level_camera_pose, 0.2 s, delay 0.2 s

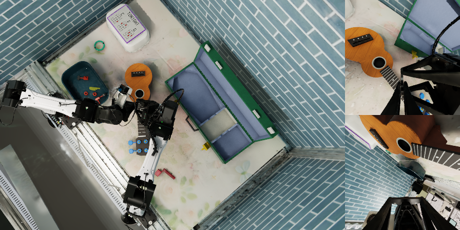R -150 1110 182, -72 44 54, -25 56 -79, 53. L -166 1105 183, 67 66 35, 72 -43 -54, 8. Camera 1269, 0 99 13, 100 0 0
R463778296428544554475556421053 L458776296567566535572457446008

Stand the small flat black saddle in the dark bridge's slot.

R463777296428544554475556421017 L458776296567566535572456446000
